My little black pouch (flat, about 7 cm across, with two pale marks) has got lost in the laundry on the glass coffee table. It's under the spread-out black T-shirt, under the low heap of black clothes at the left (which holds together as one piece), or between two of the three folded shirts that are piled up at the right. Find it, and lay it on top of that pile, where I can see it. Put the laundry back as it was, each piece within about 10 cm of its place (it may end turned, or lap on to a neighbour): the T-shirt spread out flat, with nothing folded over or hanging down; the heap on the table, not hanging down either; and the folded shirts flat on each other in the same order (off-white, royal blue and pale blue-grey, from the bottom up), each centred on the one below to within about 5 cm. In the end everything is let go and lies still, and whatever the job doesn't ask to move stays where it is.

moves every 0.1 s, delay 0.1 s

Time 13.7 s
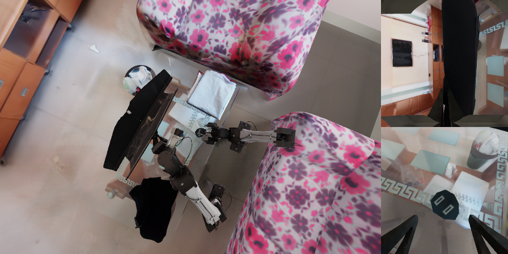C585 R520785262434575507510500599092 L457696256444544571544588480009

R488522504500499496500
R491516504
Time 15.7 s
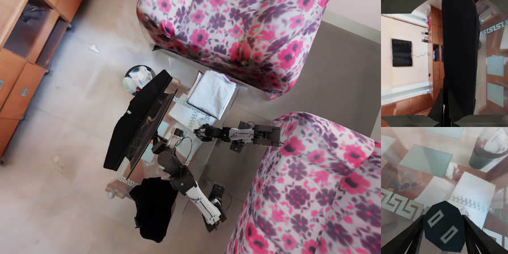C585 R513793263435575506509500600065 L457696256445544571544588480009

R507507501500500496494
R506506501500500497495
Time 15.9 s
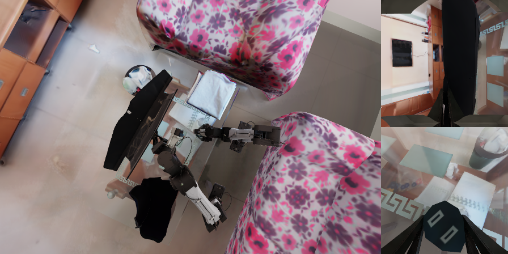C585 R513793263435575506509500600065 L457696256445544570544588480009

R505506501500500497507
R505506501500500497500
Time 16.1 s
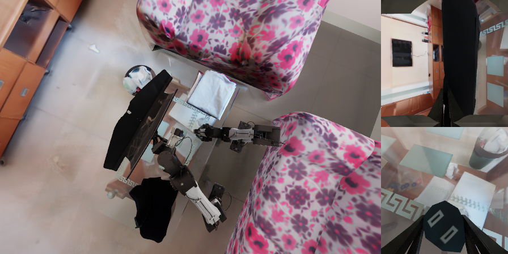C585 R513793263435575506509500600064 L457696256444544570544588480009

R506507501500500497500
R506507501500500496500
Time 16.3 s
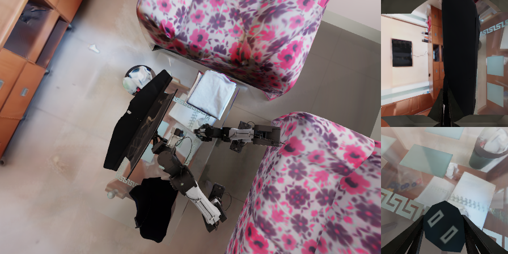C585 R513793263435575506509500600064 L457696256444544570544588480009

R507508501500500496500
R506507501500500497500
R506506501500500497500
R507507501500500496500
R507507501500500496500
R506506501500500497500
R504496501500500497500
R502486501500500497500
R516472499
